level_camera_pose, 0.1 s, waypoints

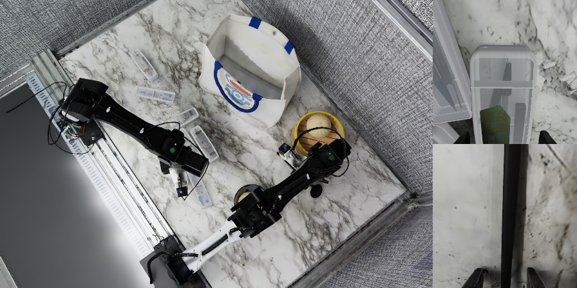R 283 1152 196, -3 100 -2, 73 4 68, 33. L -125 1138 234, -2 100 0, -97 -1 -22, 55. Camera 1167, 0 97 26, 100 0 0
R571788299497600498573504568033 L469785308498600500403499478055

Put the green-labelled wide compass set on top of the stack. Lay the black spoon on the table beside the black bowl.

R571787299499600499573502569033 L469786308499600500403500476054
